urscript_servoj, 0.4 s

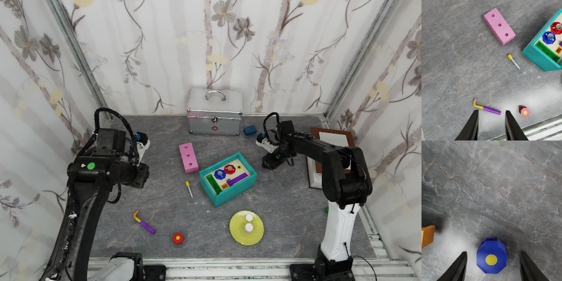R joints 9 118 81 -34 -11 -31, 438 -202 30, 26 24 -93, 66 -75 -1, 61. L joints -4 63 74 -71 10 12, 243 267 263, 48 -17 -86, -33 -94 1, 31. Camera -127 59 881, 63 -1 -78, -1 -100 0
servoj([0.1554, 2.0554, 1.4202, -0.5949, -0.1996, -0.5372]) # right
rq_move(94) # right
servoj([-0.0624, 1.0932, 1.2989, -1.2447, 0.1758, 0.2130]) # left
rq_move(174) # left

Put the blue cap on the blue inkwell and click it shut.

servoj([0.1622, 2.0590, 1.4049, -0.5804, -0.1727, -0.5362]) # right
rq_move(91) # right
rq_move(175) # left
